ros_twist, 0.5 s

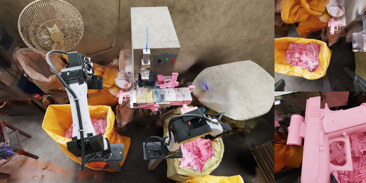R 153 -354 17, 65 18 -74, 0 -97 -24, 34. L 279 212 275, 49 1 -87, -2 -100 -3, 92. Camera -176 1 888, 55 -3 -84, -5 -100 1

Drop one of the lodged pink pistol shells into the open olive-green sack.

right_twist: {linear: {x: -0.061, y: -0.063, z: -0.109}, angular: {x: 0.09, y: 0.09, z: -0.12}}
right_gripper: {position: 0.000}
left_twist: {linear: {x: 0.000, y: 0.000, z: 0.000}, angular: {x: 0.00, y: 0.00, z: 0.00}}
left_gripper: {position: 0.092}
